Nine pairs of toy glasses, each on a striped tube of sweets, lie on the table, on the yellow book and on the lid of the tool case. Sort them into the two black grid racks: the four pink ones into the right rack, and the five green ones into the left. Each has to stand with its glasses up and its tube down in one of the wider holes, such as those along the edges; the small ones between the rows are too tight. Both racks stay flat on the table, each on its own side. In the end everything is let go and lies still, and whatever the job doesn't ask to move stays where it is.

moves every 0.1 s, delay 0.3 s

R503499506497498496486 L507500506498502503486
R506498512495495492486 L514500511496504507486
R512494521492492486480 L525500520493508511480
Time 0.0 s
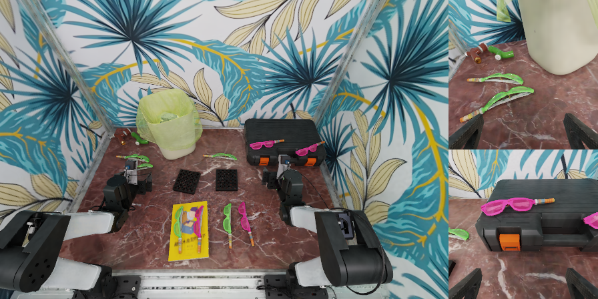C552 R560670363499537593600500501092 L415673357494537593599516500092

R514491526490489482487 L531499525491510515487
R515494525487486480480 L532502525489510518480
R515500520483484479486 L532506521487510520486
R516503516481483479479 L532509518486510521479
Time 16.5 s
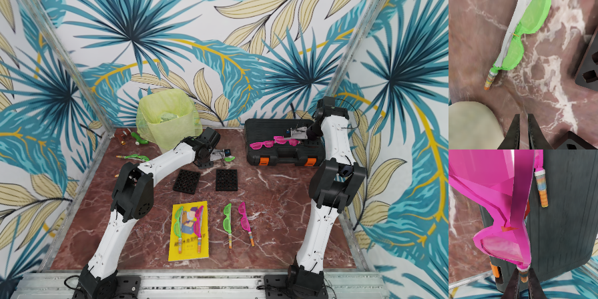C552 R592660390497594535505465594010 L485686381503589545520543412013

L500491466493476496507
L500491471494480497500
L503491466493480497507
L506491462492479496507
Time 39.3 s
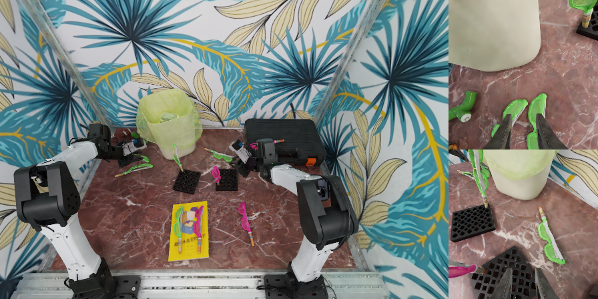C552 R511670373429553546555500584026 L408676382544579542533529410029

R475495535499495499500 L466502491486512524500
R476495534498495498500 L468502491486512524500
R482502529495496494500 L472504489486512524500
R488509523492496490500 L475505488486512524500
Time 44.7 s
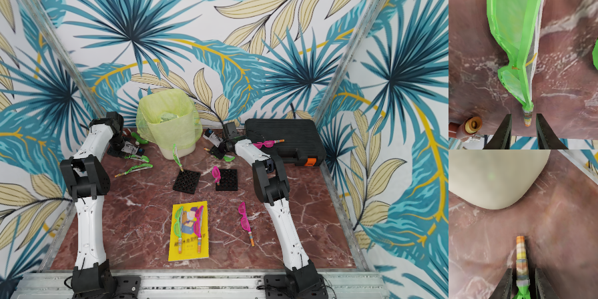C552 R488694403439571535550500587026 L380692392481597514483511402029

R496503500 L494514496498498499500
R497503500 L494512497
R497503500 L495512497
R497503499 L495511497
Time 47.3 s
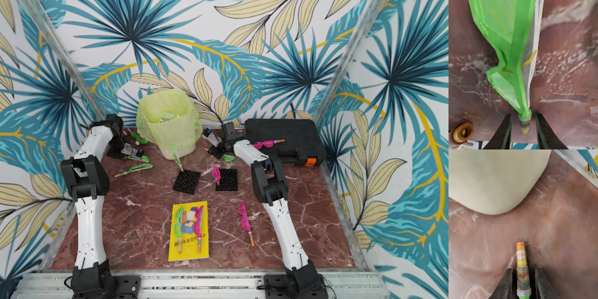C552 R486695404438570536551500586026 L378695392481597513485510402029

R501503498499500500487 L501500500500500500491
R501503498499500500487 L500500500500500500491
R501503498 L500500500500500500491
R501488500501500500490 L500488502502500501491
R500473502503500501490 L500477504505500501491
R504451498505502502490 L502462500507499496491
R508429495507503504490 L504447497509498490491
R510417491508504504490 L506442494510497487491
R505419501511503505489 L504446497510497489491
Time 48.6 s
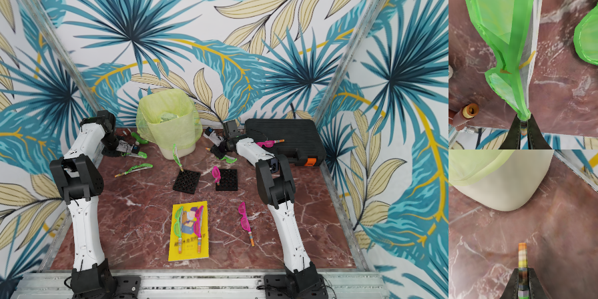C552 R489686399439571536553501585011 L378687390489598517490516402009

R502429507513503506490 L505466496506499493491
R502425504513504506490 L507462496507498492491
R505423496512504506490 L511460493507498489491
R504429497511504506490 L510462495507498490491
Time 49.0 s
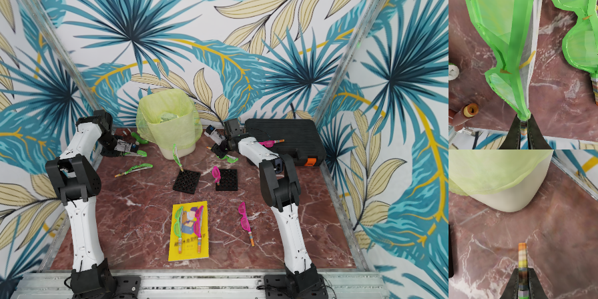C552 R490679396440570538555501584011 L380685388497598517493517402009

R503420495513504507490 L510460495508498489491
R500430499512503506490 L508465497507498491491
R501430491511504506490 L512464494507498489491
R500425486511505506490 L515462493508497487491
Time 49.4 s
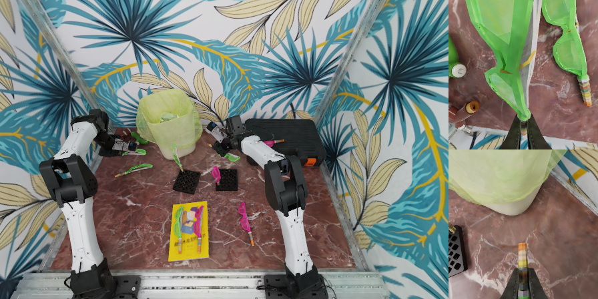C552 R492671393441569541557500582011 L382681386504598519497519402009

R500420478511505506490 L518459491509496485491
R498425487512504506490 L513460497510497489491
R498436495511503506490 L509464503510498493491
R498442491509504506490 L512466502510498492491
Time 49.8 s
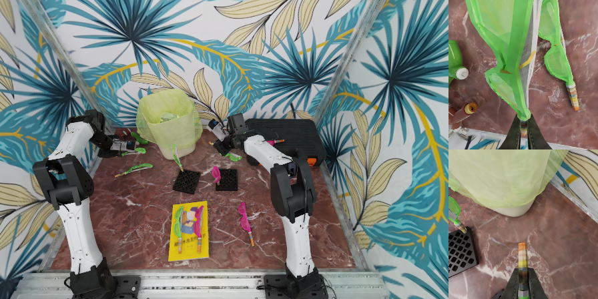C552 R494665389442569543560500580011 L385679383512598519501519402009

R498441482507505505490 L517467497509498489491
R496429472508506505490 L521463493510497486491
R495429480510504506490 L516461499511497489491
R498437490510504506490 L510463503511498492491
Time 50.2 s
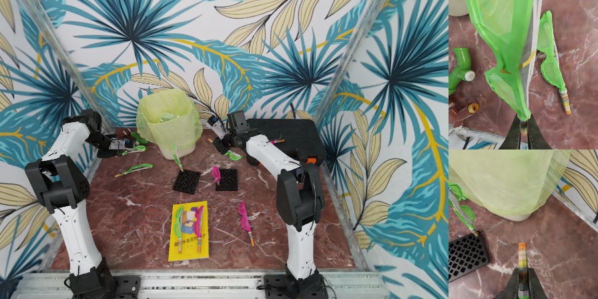C552 R493658384443568545563500578011 L388676380520596521507520402009

R498445488508505506490 L513466503511498491491
R496447479506507505490 L519469497510497488491
R491437468507507505490 L525467492510496486491
R492436475509506506490 L519465498511497489491
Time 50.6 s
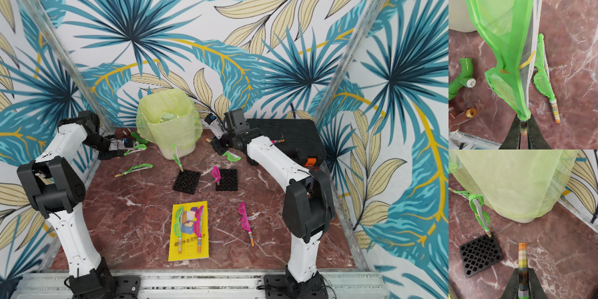C552 R492648378443567548564499577011 L392673379526593525511523403009

R492438475509507506490 L521464500513497489491
R493447473508510506490 L526467500513497487491
R489452466507511505490 L531470495513497485491
R492454474508509506490 L525470501512498489491
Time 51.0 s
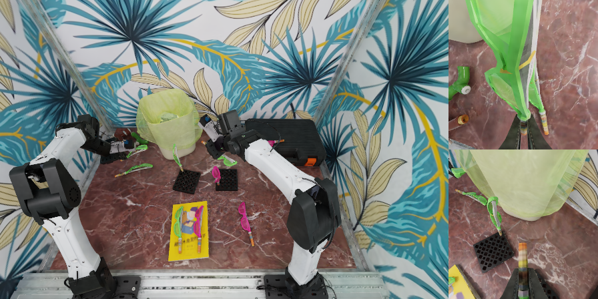C552 R488641369445567550567500574011 L397671375534589529518524405009

R493461478511511508490 L527470503513499488491
R495472479513513509490 L531471503514499487491
R492479476514515509490 L536474496514498485491
R489478476517513512490 L538473497514498484491
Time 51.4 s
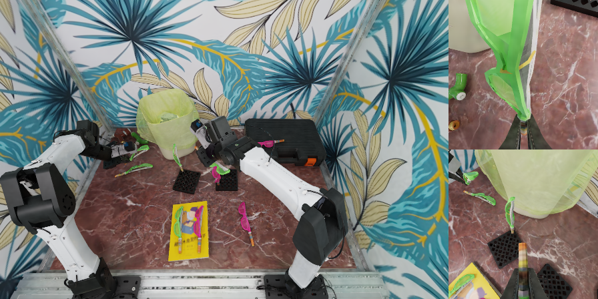C552 R482639358449569552571499571011 L403671371542585534526524407009

R492476483519514515490 L538471501516498484491
R499477489519515517490 L537472504516499484491
R499465500518513517490 L528472507515500487491
R500466500517511518490 L527471508515500487491
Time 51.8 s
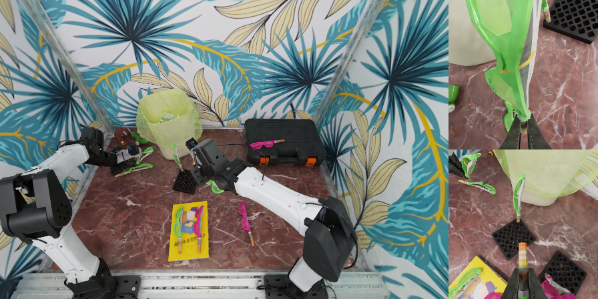C552 R480651345457569557576494565011 L412672366550578538533524409009

R502468497516511518490 L529471508515500486491
R505478489515511518490 L535473503514500485491
R501471494514508516490 L528471506514501488491
R503472496513509517490 L527469507514501487491
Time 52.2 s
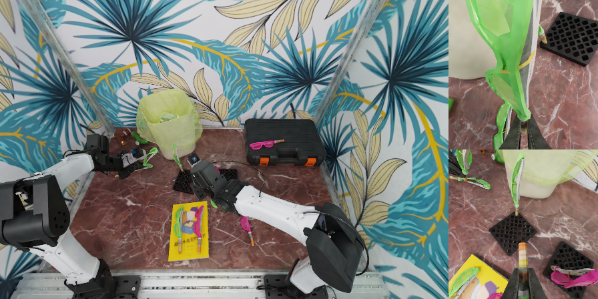C552 R482659340460564566582492557011 L420674364557570543539524411009

R505472496512509517490 L528468507514501486491
R509481490511510517490 L534469504514502484491
R504475495510508516490 L528469505513503487491
R505476496508508515490 L528467505513503487491
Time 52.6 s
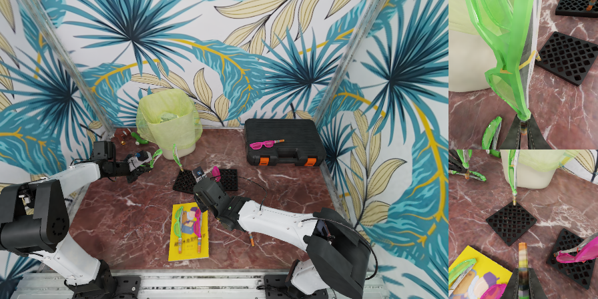C552 R486666334463562570584491553011 L427674363563562547543522413009

R507477496507509515490 L529465505513502485491
R512486490505509514490 L534467501512503484491
R507483494505508513490 L528467502511504487491
R507485495503509512490 L526465503510503487491
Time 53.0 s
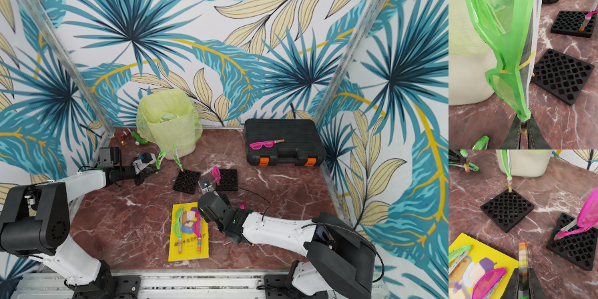C552 R491673329466561571587492549011 L435675362569553549547519414009

R508486495502509512490 L526465503508502486491
R513495491500510510490 L530469498506502485491
R509491495501508509490 L526469499507502488491
R508495496499509507490 L522471502504500489491
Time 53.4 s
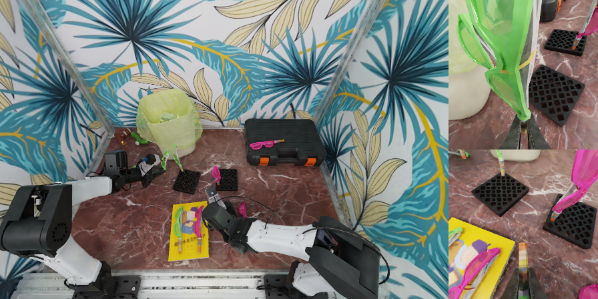C552 R495679324469564571589493545011 L442674360574546549548514414009

R508498496498509507490 L519473504501498489491
R510503494497509505490 L519476504500498490491
R509508495498508504490 L518483504496495492491
R504507499499506505490 L515489507493493494491
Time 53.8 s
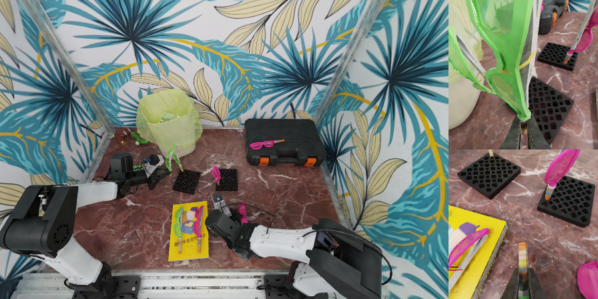C552 R501685319474568568592495539011 L449673359578540548550506414009

R499500502501505506490 L510489508496493496491
R493493506504504508490 L507494510496493498491
R488487509506503510490 L506497511497494499491
R488486509506502509490 L506498512498494500491
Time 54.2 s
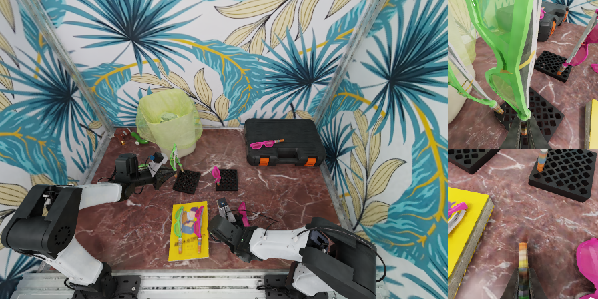C552 R507694315482575564594493535011 L455673358579539548555491417009

R490487508505502508490 L506495511500496500491
R491488507505502507490 L506491512503497500491
R492489507504502506490 L506490513504498500491
R493490506504502506490 L507490513505499500491
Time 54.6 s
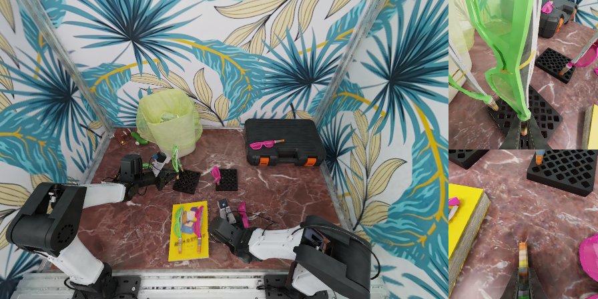C552 R506694316480574565594496534011 L456677358576544549560484421009

R494491505504502505490 L507489514506499500491
R495492505503502505490 L507487514507500499491
R496492504503501504490 L506484514508500499491
R496493503502501504490 L506480515509500499491
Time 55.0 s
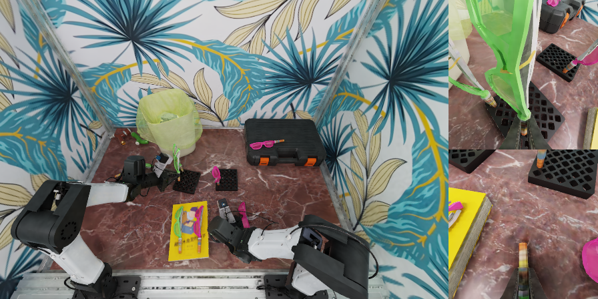C552 R505694316479572566594497533010 L456680358574547548562481424009

R496493503502501504490 L506478514510501499491
R497493503502501504490 L506477514510501499491
R497493503502501504490 L505477514510501499491
R497493503502501503490 L505478514510501499491
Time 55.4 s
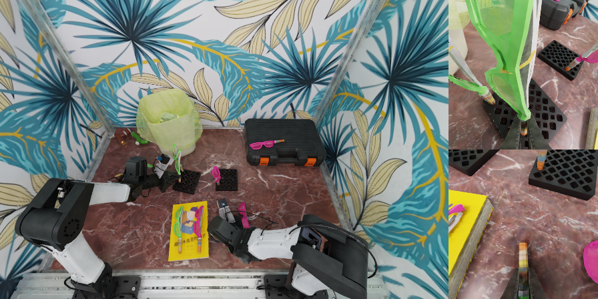C552 R505694317479572566594497533010 L456682358573548548563480425009

R497493503502501503490 L504480512509501499491
R497493503502501503490 L503486507507501499491
R497493503502501503490 L501492503504501499491
R497493503502501503490 L501495501
